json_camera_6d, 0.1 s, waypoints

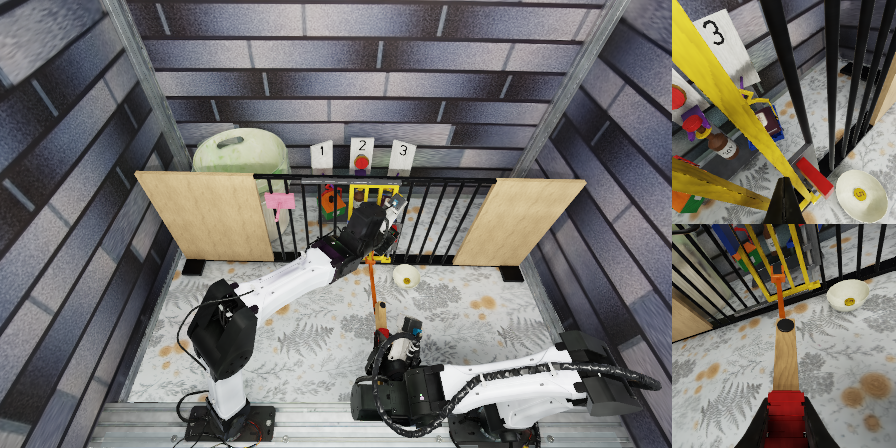R 106 255 735, -13 -40 91, 93 28 25, 23. L 129 -5 830, 50 -32 80, 73 65 -20, 0. Camera 886, 1 -64 -77
{"right": {"position": [0.106, 0.255, 0.735], "rotation": [0.358, -0.873, -0.332, 0.925, 0.283, 0.254], "gripper": 0.023}, "left": {"position": [0.129, -0.005, 0.830], "rotation": [0.459, -0.687, -0.563, 0.734, 0.651, -0.195], "gripper": 0.000}}

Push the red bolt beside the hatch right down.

{"right": {"position": [0.106, 0.256, 0.736], "rotation": [0.355, -0.874, -0.331, 0.925, 0.277, 0.259], "gripper": 0.000}, "left": {"position": [0.153, 0.015, 0.832], "rotation": [0.478, -0.683, -0.552, 0.680, 0.685, -0.259], "gripper": 0.000}}
